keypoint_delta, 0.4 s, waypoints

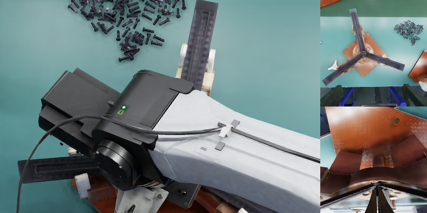R 21 739 305, 19 92 33, -88 1 47, 5. L -313 521 422, 9 88 47, 99 -2 -15, 92. Camera 836, 1 89 46, 100 -1 0

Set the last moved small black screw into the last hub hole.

R498504498516498496490498510 L500500500
